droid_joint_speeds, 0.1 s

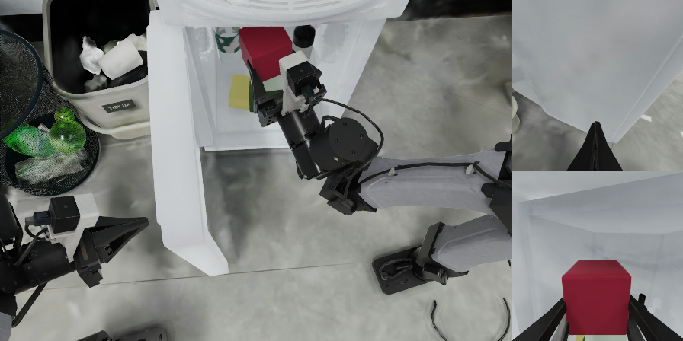R joints 45 89 36 71 35 -14, 359 -88 288, 96 14 23, 13 -99 6, 59. L joints 5 55 44 -58 76 62, 174 166 239, 17 -96 -24, -97 -21 13, 0. Camera 24 34 745, 34 -10 -94, -28 -96 0

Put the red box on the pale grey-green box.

[-0.20, 0.11, 0.17, -0.19, -0.09, 0.11, 0.80, 0.00, 0.00, 0.00, 0.00, 0.00, 0.00, 1.00]
